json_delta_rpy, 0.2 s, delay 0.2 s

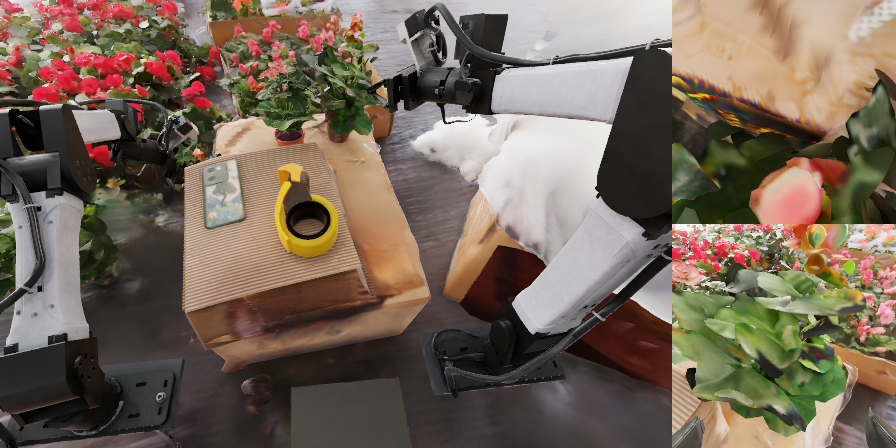R 496 -189 456, 74 56 -37, 60 -80 0, 91. L 571 273 190, 31 -71 -63, -92 -39 -1, 90. Camera -77 -1 790, 57 -11 -82, -11 -99 5

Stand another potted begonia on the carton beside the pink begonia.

{"right": {"grip": 1.00}, "left": {"position": {"x": 0.0, "y": 0.5, "z": 0.6}, "rotation": {"roll": -0.2, "pitch": -0.1, "yaw": 0.0}, "grip": 1.00}}
